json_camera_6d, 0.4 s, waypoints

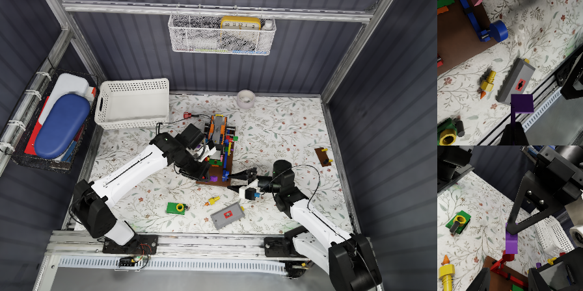R 44 129 837, -98 -4 18, 1 -98 -18, 37. L -44 119 846, 49 54 68, 74 15 -65, 3. Camera 981, 2 -48 -88
{"right": {"position": [0.044, 0.129, 0.837], "rotation": [-0.182, 0.174, -0.968, 0.010, -0.984, -0.179], "gripper": 0.037}, "left": {"position": [-0.044, 0.119, 0.846], "rotation": [0.458, -0.827, 0.327, 0.741, 0.151, -0.655], "gripper": 0.003}}

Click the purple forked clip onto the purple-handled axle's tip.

{"right": {"position": [0.042, 0.127, 0.849], "rotation": [-0.220, 0.159, -0.962, 0.039, -0.984, -0.171], "gripper": 0.037}, "left": {"position": [-0.043, 0.121, 0.844], "rotation": [0.460, -0.822, 0.335, 0.736, 0.141, -0.662], "gripper": 0.000}}
